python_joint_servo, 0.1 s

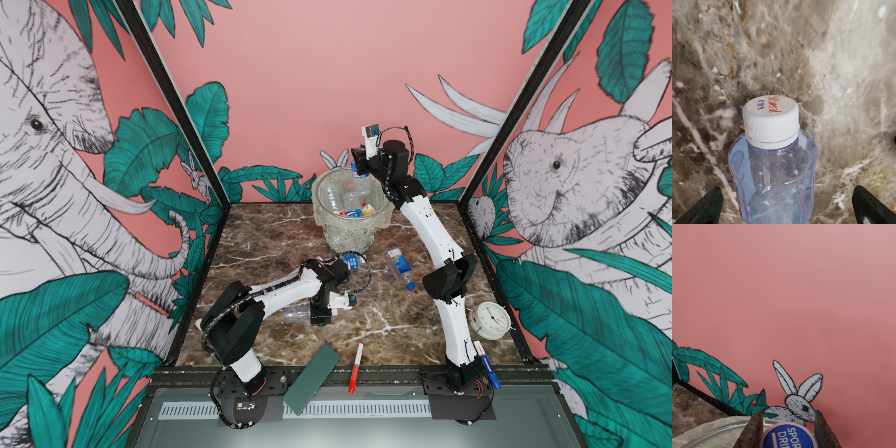R joints 26 132 148 -20 -3 -1, 597 -16 417, 88 47 -8, 47 -88 1, 30. L joints -49 96 64 -59 0 40, 195 108 54, -3 3 -100, -100 -8 3, 80. Camera -101 61 890, 63 -1 -78, -1 -100 0
right.servo_j([0.453, 2.303, 2.582, -0.345, -0.047, -0.011])
right.gripper.move(0.030)
left.servo_j([-0.861, 1.682, 1.109, -1.038, -0.007, 0.701])
left.gripper.move(0.080)

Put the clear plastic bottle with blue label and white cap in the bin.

right.servo_j([0.445, 2.328, 2.580, -0.283, -0.071, -0.041])
right.gripper.move(0.024)
left.servo_j([-0.864, 1.700, 1.091, -1.011, -0.007, 0.707])
